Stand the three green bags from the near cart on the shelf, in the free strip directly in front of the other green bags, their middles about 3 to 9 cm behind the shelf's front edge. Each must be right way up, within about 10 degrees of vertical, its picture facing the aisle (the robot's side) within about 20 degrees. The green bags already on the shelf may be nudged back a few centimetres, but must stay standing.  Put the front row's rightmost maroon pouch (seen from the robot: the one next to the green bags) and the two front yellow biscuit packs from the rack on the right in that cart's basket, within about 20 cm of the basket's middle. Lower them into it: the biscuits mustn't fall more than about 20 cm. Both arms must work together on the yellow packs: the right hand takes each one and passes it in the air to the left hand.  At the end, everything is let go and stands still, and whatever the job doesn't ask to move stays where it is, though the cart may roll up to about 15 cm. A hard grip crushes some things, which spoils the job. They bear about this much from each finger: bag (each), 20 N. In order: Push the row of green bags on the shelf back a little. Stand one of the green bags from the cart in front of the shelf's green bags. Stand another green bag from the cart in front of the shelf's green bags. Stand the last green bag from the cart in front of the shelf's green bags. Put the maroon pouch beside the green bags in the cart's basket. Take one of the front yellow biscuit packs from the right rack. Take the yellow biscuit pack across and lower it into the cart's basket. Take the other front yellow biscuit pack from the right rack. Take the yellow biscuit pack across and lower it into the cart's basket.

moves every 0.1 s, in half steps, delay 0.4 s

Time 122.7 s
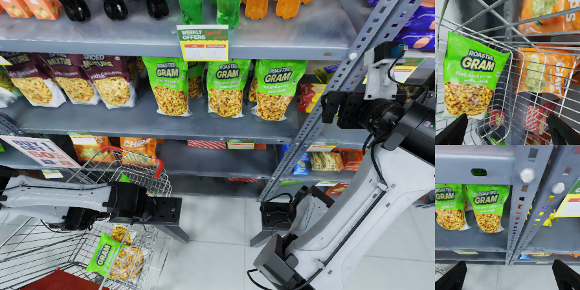C559 R568580333504552585600498497095 L376713319494571570505430571093

L526538499499496486500
L526532503501498488500
L530536505501498486500
L534534504501498486500
L534526506501498486500
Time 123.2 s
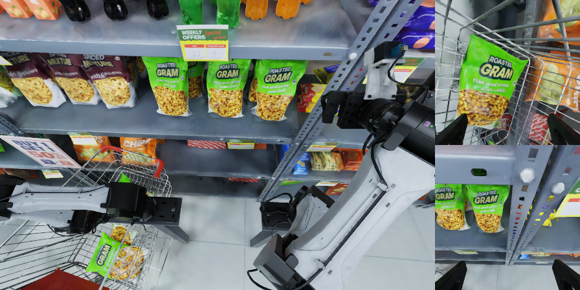C559 R568580333504552585600498497095 L373724317493573568499432573093

L534522506501500486500
L532520507501500486500
L532520507501500486500
L536520506501500486500
L538516506501500486500
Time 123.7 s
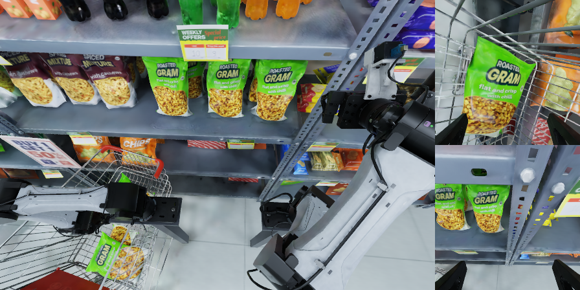C559 R568580333504552585600498497095 L373730317492574567497432574093

L538510504501500486500
L534506502501500486500
L534504502503500488500
L534504502503500486500
L536504504503500486500
